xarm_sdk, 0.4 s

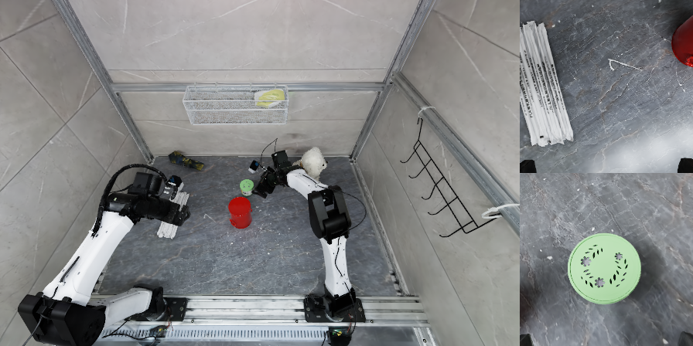R 483 -45 93, 30 63 -72, 90 -43 0, 93. L 272 249 209, 43 -16 -89, -34 -94 0, 94. Camera -121 -57 886, 65 1 -76, 0 -100 -1
right.set_servo_cartesian([482.9, -44.7, 92.7, 179.9, -44.3, 64.8])
right.set_gripper_position(847)
left.set_servo_cartesian([272.1, 249.1, 209.1, 179.7, -27.2, -19.7])
left.set_gripper_position(848)

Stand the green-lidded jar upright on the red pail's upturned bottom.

right.set_servo_cartesian([483.5, -42.6, 86.3, 181.4, -44.0, 64.2])
right.set_gripper_position(850)
left.set_servo_cartesian([272.0, 248.9, 209.2, 179.7, -27.2, -19.7])
left.set_gripper_position(850)
